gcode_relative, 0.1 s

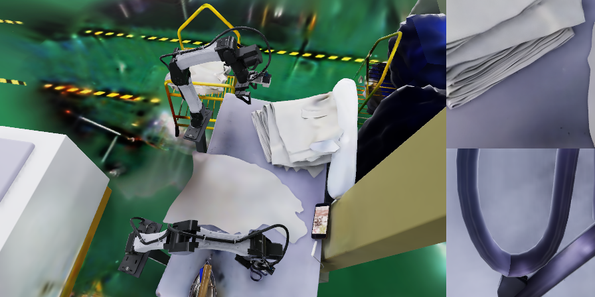R 439 -231 39, -7 -2 -100, -28 -96 4, 22. L 276 376 319, 47 -2 -88, -1 -100 2, 92. Camera 387 -390 1143, -15 48 -86, 95 31 1

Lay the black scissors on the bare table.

T1 G91 G1 X4.5 Y-7.3 Z-2.0 A-0.3 B0.3 C-0.1 S0.0
